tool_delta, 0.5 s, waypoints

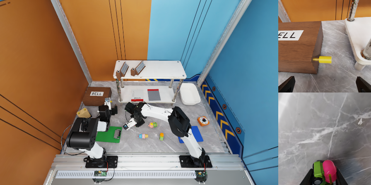R -10 842 400, -10 99 7, -57 -11 81, 35. L -234 782 531, -8 37 93, 99 9 5, 96. Camera 863, 1 76 65, 100 -1 0

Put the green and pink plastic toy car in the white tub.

R495490430497501512465 L500500500
